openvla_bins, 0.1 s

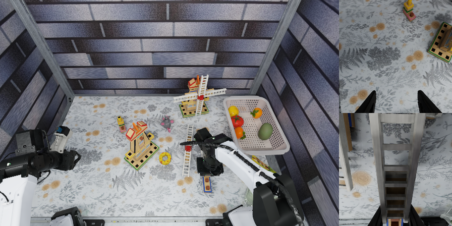R 162 263 816, 1 65 76, 100 0 -2, 31. L -382 166 729, 10 9 99, 98 14 -11, 57. Camera 874, 0 -64 -77

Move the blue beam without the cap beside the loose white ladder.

130 125 131 128 147 151 0 128 128 128 128 128 128 156
